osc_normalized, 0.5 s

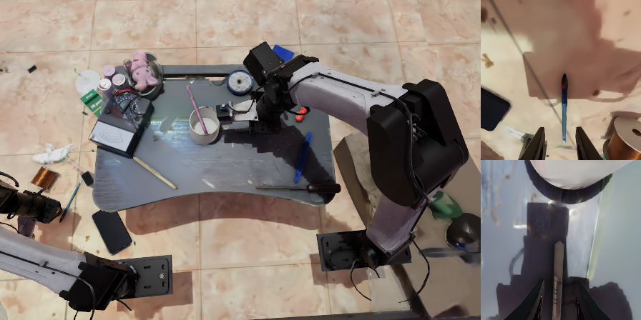R 329 -57 276, -1 27 -96, 100 -2 -1, 32. L 202 551 74, -1 -1 -100, 44 90 -1, 32. Camera 64 30 966, 25 -6 -97, -12 -99 3

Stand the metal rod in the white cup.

[0.003, 0.000, 0.004, 0.000, 0.000, 0.000, 0.32, 0.000, 0.000, 0.000, 0.000, 0.000, 0.000, 0.33]
